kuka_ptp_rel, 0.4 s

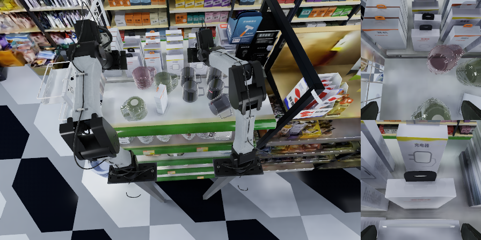R joints 15 117 90 -15 10 9, 551 -110 137, 75 3 -66, 3 -100 0, 92. L joints 8 84 89 -57 6 6, 379 266 276, 63 -1 -77, -1 -100 1, 91. Camera -188 23 827, 47 -2 -88, -6 -100 -1

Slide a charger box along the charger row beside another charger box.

R: PTP_REL {A1 0.06, A2 0.99, A3 -2.27, A4 3.25, A5 0.04, A6 0.04}
R: GRIP(92.2)
L: GRIP(92.0)
